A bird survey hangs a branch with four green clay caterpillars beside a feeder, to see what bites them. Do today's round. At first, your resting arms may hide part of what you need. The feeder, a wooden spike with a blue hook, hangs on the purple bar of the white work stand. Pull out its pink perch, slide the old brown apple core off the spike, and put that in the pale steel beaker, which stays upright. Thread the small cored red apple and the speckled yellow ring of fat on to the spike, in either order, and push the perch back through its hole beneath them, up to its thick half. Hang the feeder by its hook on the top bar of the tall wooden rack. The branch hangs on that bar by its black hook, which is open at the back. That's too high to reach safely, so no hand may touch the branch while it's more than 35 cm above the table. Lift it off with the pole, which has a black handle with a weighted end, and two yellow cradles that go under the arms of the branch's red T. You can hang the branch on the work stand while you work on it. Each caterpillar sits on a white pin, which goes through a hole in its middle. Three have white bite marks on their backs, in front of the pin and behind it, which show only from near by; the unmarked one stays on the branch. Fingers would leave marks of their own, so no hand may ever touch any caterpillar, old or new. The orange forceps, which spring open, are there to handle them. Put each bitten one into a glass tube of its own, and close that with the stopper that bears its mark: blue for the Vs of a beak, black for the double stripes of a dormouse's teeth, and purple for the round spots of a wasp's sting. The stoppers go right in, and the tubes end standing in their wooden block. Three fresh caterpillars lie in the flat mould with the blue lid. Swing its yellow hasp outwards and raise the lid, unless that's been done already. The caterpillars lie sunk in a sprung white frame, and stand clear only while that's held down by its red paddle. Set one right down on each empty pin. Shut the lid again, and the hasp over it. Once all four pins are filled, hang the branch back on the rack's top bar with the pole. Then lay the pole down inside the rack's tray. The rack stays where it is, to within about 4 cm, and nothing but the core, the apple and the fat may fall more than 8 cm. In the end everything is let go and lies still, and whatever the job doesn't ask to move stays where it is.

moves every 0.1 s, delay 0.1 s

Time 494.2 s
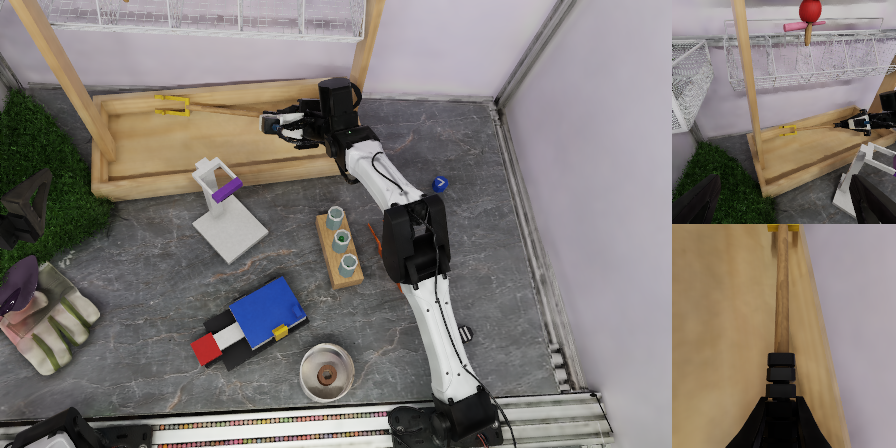C563 R494702416432550553502429570020 L413628332520518596598500479090

R504518500499497501490
R504517500499497501490
R504517500499497501490
R504517500498497501490
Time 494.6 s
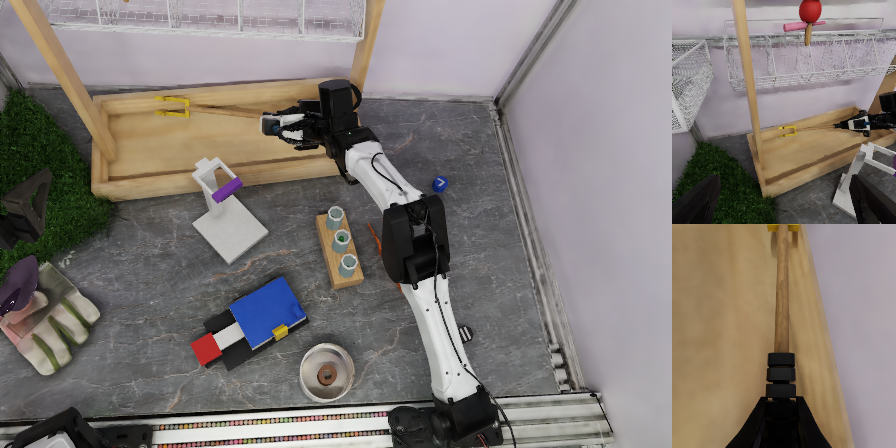C563 R494704416431550553502429570020 L413628332520518596598500479090

R503512499
R500503499
R497494500
R497494500
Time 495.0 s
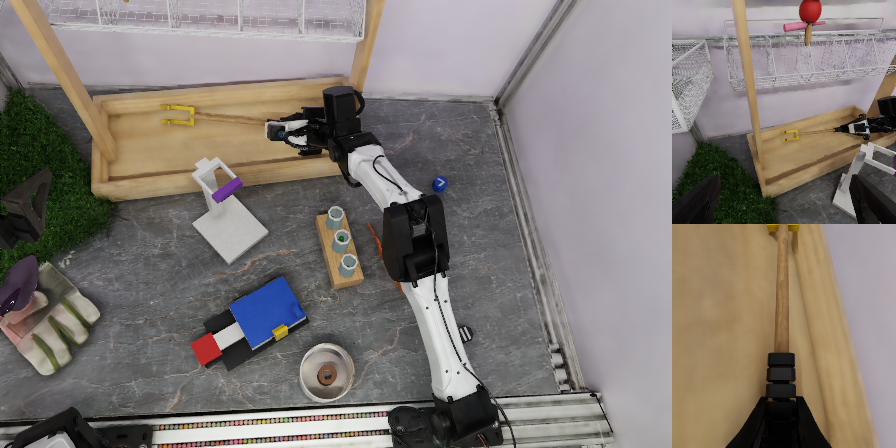C563 R495709416430550550502430572020 L413628332520518596598500479090

R497494500
R498495500
R499496500
R500497500
